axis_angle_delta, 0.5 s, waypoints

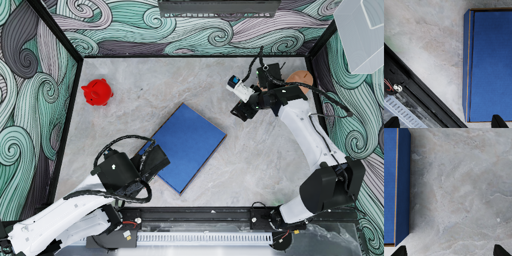R 403 -165 166, 33 37 -87, 77 -64 2, 75. L 127 176 199, 9 11 -99, 78 -62 0, 80. Camera 39 10 893, 35 0 -94, 0 -100 0

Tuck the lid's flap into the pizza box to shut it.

right position: -1.9 -1.1 0.6; rotation: 0.63 0.75 0.21 1.5; gripper: 8.0
left position: 0.2 -0.3 0.4; rotation: -0.78 0.24 -0.58 0.3; gripper: 8.0
